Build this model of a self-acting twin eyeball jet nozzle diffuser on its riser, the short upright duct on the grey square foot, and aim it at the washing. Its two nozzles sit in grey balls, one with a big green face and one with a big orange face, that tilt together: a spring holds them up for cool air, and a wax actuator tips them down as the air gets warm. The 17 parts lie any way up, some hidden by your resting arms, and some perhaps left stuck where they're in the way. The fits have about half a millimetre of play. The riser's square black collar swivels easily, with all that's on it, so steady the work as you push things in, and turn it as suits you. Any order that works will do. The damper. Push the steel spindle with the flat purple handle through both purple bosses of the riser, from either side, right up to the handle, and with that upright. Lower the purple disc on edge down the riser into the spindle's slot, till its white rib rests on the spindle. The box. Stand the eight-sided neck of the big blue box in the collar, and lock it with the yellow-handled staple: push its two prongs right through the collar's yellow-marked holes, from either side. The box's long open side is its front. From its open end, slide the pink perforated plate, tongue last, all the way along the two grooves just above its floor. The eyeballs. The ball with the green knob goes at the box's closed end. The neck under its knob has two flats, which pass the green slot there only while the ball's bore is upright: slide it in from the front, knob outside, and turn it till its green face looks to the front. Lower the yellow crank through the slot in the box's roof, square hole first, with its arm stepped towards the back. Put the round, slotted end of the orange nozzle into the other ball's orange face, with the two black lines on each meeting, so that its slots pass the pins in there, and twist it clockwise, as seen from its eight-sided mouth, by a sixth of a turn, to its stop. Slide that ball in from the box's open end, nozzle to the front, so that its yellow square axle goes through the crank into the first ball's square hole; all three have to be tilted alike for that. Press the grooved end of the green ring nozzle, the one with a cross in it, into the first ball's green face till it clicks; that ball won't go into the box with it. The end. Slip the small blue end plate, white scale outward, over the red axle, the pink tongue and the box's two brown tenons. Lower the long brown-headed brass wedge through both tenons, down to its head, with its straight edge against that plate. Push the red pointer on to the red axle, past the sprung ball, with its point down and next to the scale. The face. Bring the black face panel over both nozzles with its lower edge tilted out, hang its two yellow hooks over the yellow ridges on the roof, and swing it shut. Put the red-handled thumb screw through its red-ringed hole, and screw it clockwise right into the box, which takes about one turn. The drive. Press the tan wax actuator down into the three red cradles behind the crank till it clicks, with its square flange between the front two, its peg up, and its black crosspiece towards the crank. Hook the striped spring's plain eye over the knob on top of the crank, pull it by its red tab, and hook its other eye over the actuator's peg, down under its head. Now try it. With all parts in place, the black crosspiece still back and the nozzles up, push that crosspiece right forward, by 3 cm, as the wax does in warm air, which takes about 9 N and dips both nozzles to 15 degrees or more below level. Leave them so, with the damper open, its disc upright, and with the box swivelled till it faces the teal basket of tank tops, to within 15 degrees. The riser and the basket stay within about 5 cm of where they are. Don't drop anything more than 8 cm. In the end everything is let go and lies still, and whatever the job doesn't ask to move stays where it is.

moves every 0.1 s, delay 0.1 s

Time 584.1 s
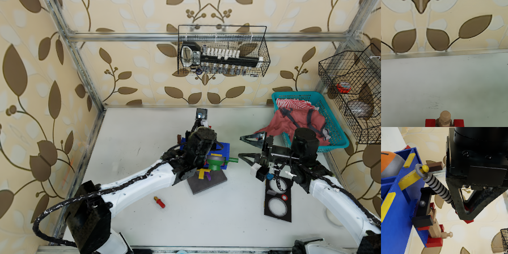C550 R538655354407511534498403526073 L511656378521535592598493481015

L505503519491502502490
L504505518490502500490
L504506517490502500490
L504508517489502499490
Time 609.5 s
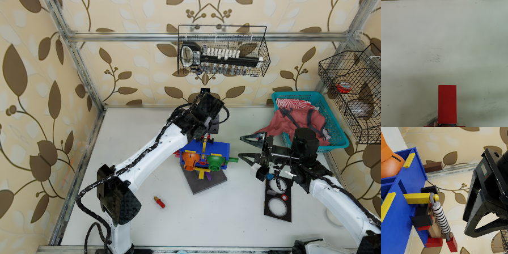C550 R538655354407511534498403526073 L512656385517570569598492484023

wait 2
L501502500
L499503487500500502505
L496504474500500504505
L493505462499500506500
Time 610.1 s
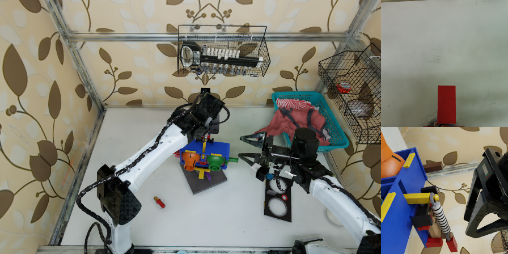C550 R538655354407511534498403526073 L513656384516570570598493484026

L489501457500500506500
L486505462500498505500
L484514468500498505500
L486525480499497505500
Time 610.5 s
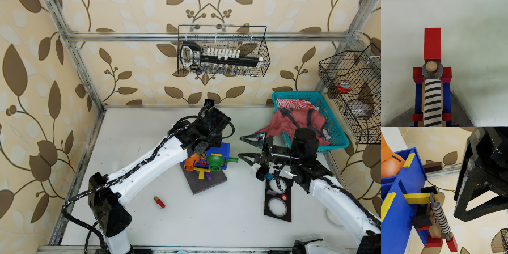C550 R538655354407511534498403526073 L513657371515571569598498481027

L490531490500497503500
L495526500
L498519505
L500509507503499497500
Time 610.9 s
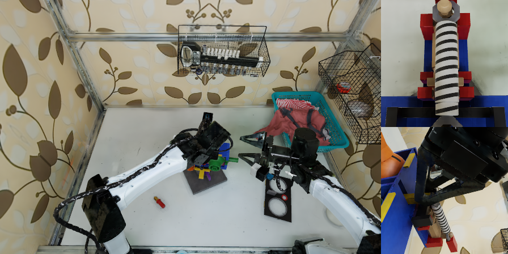C550 R538655354407511534498403526073 L510668366509573567598503483027

L500505508503499497500
L499504505
L497504503
L495504502
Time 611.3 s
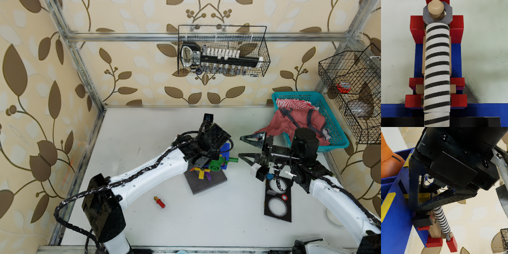C550 R538655354407511534498403526073 L511669368511572569599501483027

L495504502
L495503502
L495503501
L495502501
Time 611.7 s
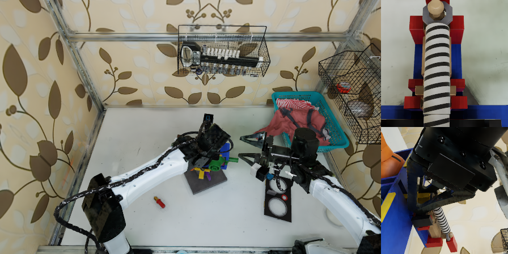C550 R538655354407511534498403526073 L511670368511572569599501483027

L496500501
L498497501
L499496500
L500498500
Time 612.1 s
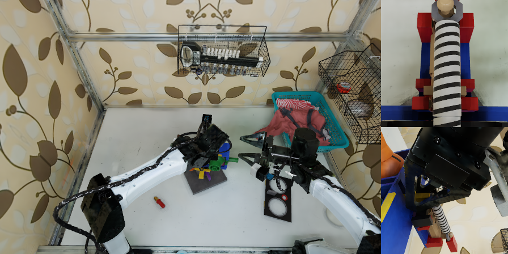C550 R538655354407511534498403526073 L510670368511571569599501484027

hold
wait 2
L500500502
L500498504501500500500
L501498506501499499500
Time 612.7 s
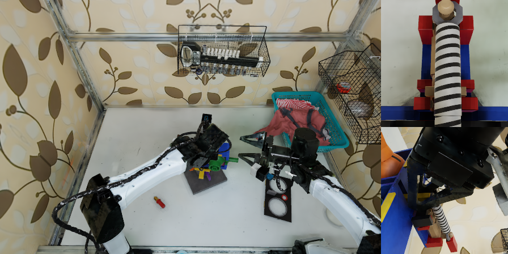C550 R538655354407511534498403526073 L510670368511571569599501484027

L502497507502499499500
L503496508
L503495509503499498500
L503495510503499498500
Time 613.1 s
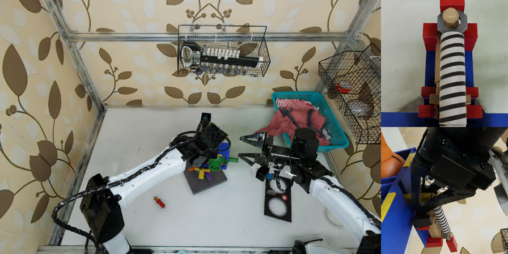C550 R538655354407511534498403526073 L510669369511571570599501484027

L504494512503498498500
L504493514504498497500
L504492515504497497500
L504492515504497497500
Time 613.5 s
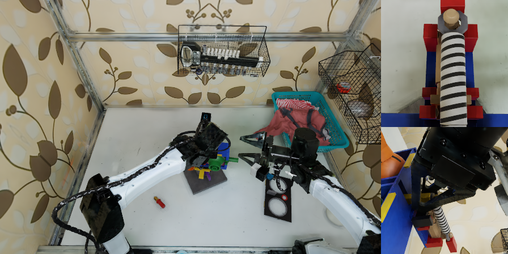C550 R538655354407511534498403526073 L510669370511570570599501484027

L505493514504498497500
L505493514504498497500
L505493514504498497500
L505493514504498497500
L505493514504498497500
L505493513504498497500
L504493511504498497500
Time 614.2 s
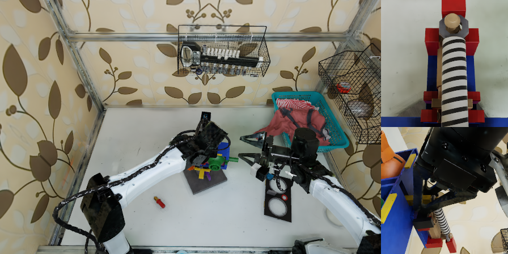C550 R538655354407511534498403526073 L510669371511570570599501484027

L504493509504498497500
L504493509504498497500
L504495504502499498500
L503497499501500499500
L503499494500500499500
L503501489499501500500
L502493484
L501486480498502501500
L499477480
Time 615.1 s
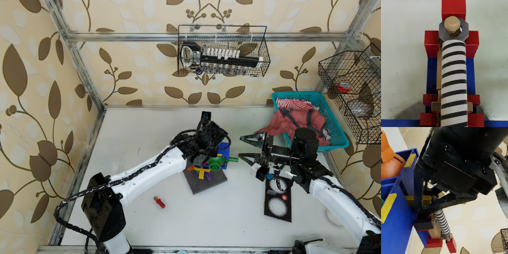C550 R538655354407511534498403526073 L510669371510570570599501484027

L497471480
L494480479496501502500
L492492477494501504500
L492502478494501505500
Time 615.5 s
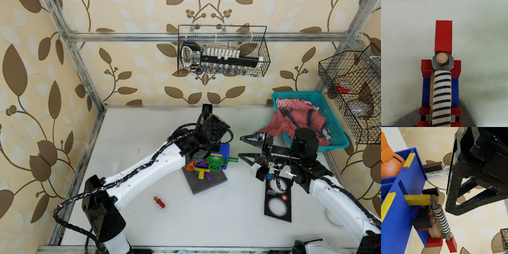C550 R538655354407511534498403526073 L511658371513567573599498485027

L493506479494501505500
L494508480494502505500
L495507481495502504500
L495506481495502504500
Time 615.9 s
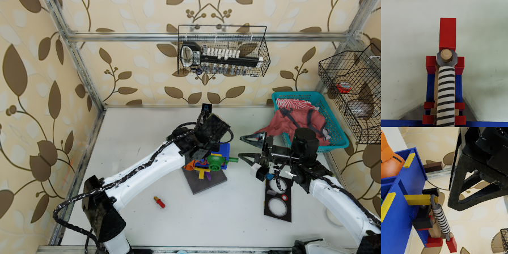C550 R538655354407511534498403526073 L511658370512568572599499485027

L495506482495502504500
L495505484495502503500
L494504489496501502500
L495504493497500501500
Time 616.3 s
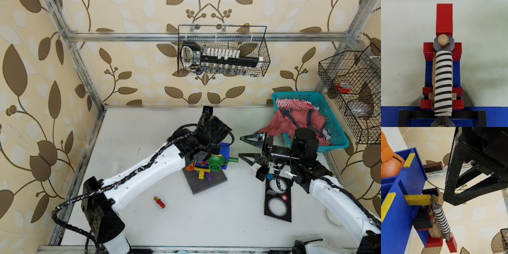C550 R538655354407511534498403526073 L510658367511570571599501484027

L499505495
L501506497
L502506498
L501505499
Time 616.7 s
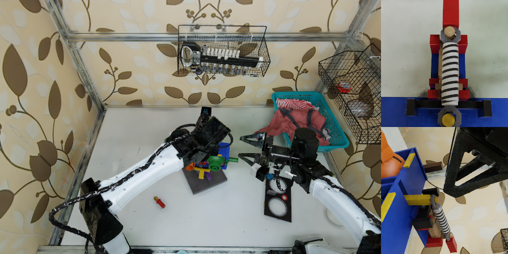C550 R538655354407511534498403526073 L509658365510571570599501484027

L501504500
L501502501
hold
hold
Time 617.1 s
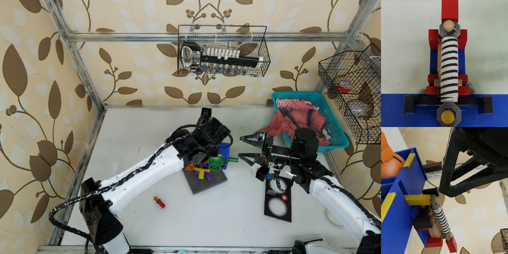C550 R538655354407511534498403526073 L509659365511572569599501484027

hold
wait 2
R515495487492510497460 L485500497499500501500
R530489474485520493460 L469501493497500501500
R543483462478528490476 L455499489496500501500
